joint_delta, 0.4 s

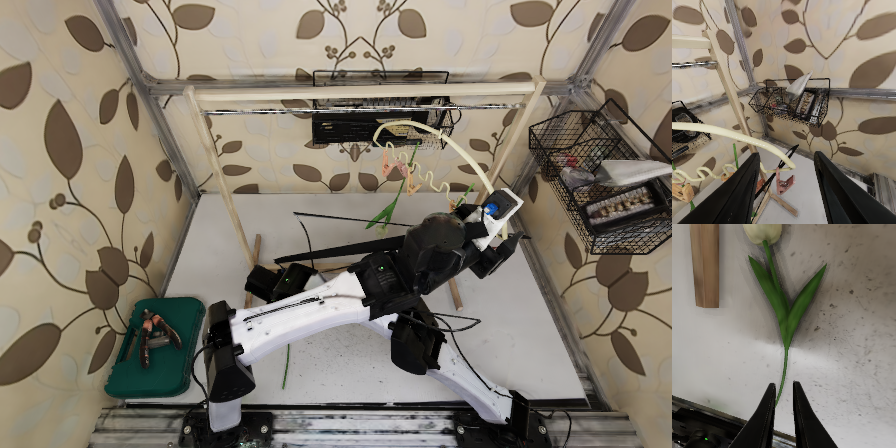R joints 66 147 139 -71 2 53, 230 184 64, 11 17 -98, 23 -96 -14, 17. L joints -71 106 110 -5 -14 6, 237 -220 451, 56 -83 -3, -83 -55 -9, 59. Camera -125 53 892, 64 1 -77, 0 -100 -1

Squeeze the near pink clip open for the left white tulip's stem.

R487504469527447529501 L500500500500500500501
